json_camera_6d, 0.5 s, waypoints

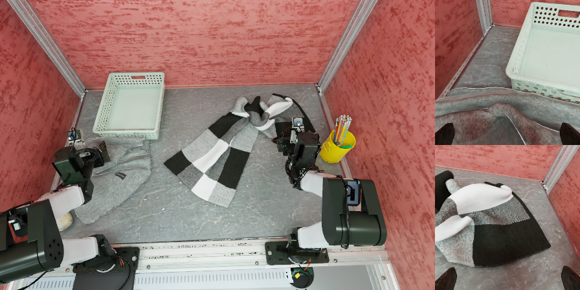R 293 -40 900, 17 -57 80, 97 -5 -24, 94. L -463 9 866, -26 -53 80, 96 -21 17, 94. Camera 868, 0 -51 -86
{"right": {"position": [0.293, -0.040, 0.900], "rotation": [-0.182, -0.818, -0.545, 0.969, -0.055, -0.242], "gripper": 0.094}, "left": {"position": [-0.463, 0.009, 0.866], "rotation": [-0.079, -0.818, -0.570, 0.962, -0.212, 0.170], "gripper": 0.094}}

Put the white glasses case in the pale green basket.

{"right": {"position": [0.312, -0.005, 0.903], "rotation": [-0.626, -0.780, 0.011, 0.762, -0.614, -0.205], "gripper": 0.094}, "left": {"position": [-0.526, 0.063, 0.837], "rotation": [-0.139, -0.907, -0.397, 0.929, -0.258, 0.264], "gripper": 0.094}}
